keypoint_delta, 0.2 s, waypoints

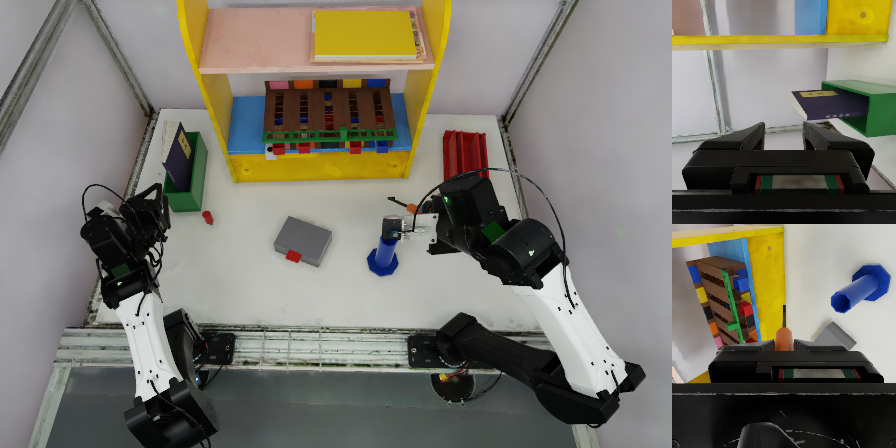R 174 644 386, -28 69 67, 0 70 -72, 18. L -368 719 474, 9 16 98, -2 99 -16, 35. Camera 969, 1 87 49, 100 -1 0

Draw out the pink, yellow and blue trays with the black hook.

R505504495497551443502519463 L500500500500504499500495501
